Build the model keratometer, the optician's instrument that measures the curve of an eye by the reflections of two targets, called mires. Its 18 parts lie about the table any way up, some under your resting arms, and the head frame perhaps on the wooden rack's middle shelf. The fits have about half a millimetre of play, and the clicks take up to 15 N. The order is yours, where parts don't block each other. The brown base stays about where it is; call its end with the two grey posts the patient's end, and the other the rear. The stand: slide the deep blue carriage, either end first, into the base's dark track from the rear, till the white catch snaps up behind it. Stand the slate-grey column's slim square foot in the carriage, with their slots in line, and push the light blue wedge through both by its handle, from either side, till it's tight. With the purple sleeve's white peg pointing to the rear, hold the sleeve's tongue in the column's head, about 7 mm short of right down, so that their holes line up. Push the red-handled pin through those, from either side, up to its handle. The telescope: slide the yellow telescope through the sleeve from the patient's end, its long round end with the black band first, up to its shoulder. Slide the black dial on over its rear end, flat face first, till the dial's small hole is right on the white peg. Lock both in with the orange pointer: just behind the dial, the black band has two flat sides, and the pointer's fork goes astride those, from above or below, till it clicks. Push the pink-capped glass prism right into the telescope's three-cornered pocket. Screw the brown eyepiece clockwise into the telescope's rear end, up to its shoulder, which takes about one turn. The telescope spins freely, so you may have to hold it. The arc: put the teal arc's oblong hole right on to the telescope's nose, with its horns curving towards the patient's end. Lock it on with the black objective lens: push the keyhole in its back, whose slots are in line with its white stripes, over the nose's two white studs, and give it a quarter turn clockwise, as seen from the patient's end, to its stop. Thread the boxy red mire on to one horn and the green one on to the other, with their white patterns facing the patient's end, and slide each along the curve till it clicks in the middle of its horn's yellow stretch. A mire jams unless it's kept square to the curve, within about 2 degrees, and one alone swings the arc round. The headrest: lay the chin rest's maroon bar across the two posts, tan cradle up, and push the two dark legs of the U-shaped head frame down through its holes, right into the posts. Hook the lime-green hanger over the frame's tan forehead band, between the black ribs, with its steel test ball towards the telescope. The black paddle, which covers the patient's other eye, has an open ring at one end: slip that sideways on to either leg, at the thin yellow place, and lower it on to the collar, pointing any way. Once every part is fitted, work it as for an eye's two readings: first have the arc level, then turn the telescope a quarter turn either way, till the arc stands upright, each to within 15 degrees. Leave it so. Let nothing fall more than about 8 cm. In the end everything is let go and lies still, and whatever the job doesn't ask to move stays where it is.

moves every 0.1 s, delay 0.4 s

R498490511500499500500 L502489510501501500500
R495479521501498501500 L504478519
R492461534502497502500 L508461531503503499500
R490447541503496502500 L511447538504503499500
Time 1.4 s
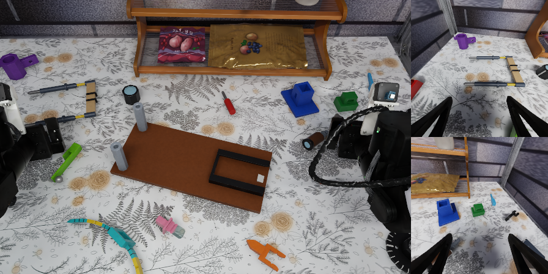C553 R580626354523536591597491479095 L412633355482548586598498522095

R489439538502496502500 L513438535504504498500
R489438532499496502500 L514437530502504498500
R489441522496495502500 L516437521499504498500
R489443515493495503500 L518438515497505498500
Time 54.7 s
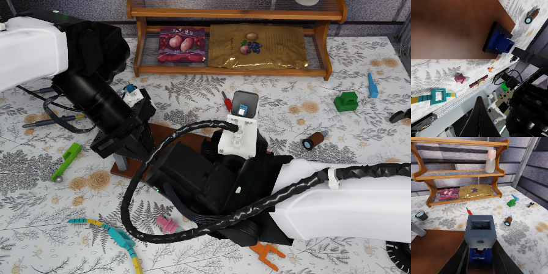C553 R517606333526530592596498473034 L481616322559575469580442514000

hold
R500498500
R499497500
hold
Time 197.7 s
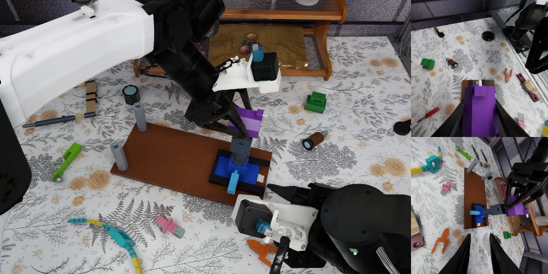C553 R523607302453556569529436572033 L518606333567571477471497404042

hold
hold
hold
hold
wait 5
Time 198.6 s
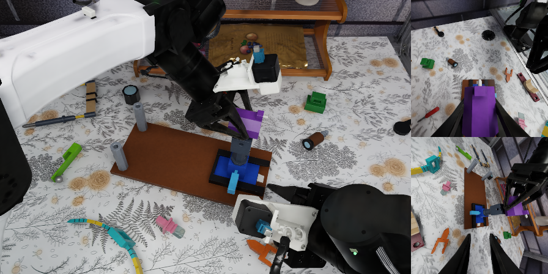C553 R523607302453556569529436572033 L518606332566571477471497404042

hold
L499503501
L498506501500499501490
L498508501
L498506501
L498505501
L498506500499499502490
L498506501
L498506501
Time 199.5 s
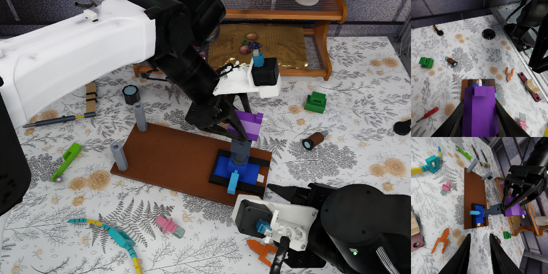C553 R523607302453556569529436572033 L518608332566572478471497404042

L498506501
L498506501
L498506501
L498506501
L498506501
L498506501
L498506500
L498505501
L498505501
L499505501
L499505501
L499505501
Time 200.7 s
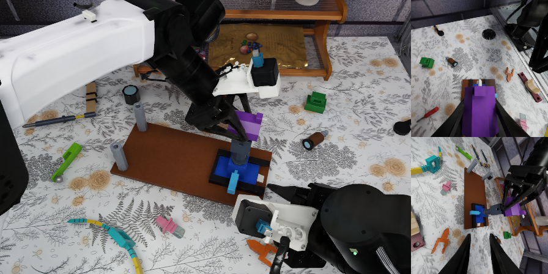C553 R523607302453556569529436571033 L518608332567571478471498404042

L499505501
L499504501
L500504500
L500504500
L500504500
L499504501
L500504501
L500504500
L500504500
L499504500
L499504501
L500504500
L500504500
L500503500
L499503500
L499503500
L500502500
L500500500500500500490
L500500500500500500517
L500500500500500500517
L500500500500500500516
L502490497500501496500
L504480496501501494500
L504479496501501494500
L504480496501501494500
L504480497501501494500
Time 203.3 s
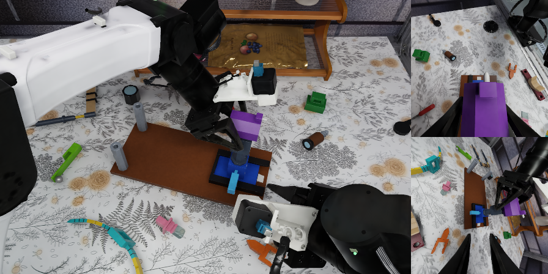C553 R523607302453556569529436571033 L516613333562575478473495404057

L503482497501501495500
L501488498501501496500
L500494500
L498497501
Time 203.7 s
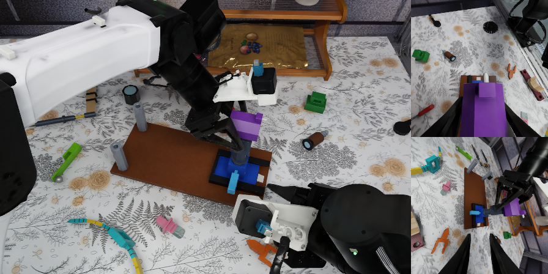C553 R523607302453556569529436571033 L517612333563574478473495404057

L498499502
L497499502
L497498503
L496497503
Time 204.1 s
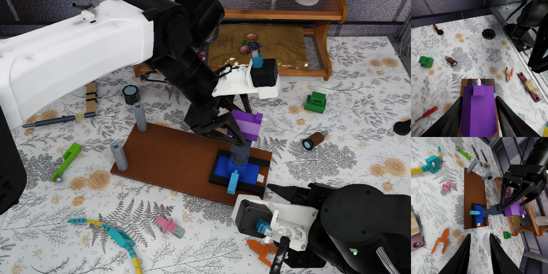C553 R523607302453556569529436571033 L517608332566572478472497404057

L496496504
L496495504
L496494505
L496493505
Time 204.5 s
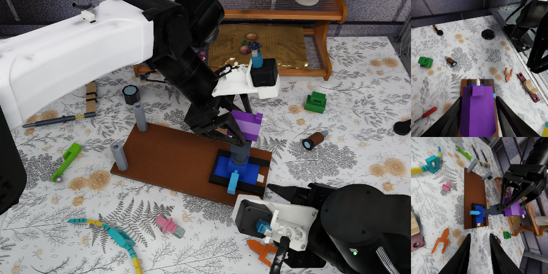C553 R523607302453556569529436571033 L517608332566571477471496404057

L496493505
L496493505
L496493505
L496492505
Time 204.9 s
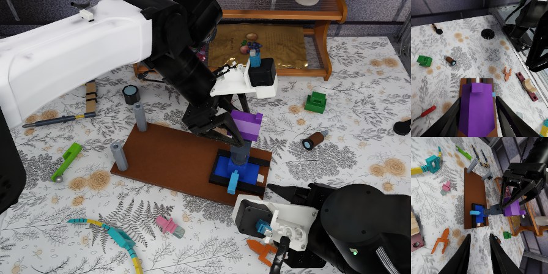C553 R523607302453556569529436571033 L516607332566571477472495404057

L495493505
L495493504
L495492504
L495491505
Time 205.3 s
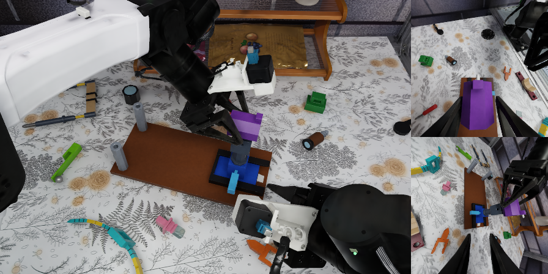C553 R523607302453556569529436571033 L516607332566571477472495404057

L495491505
L495492505
L495493504
R499486505498503501514 L495492504
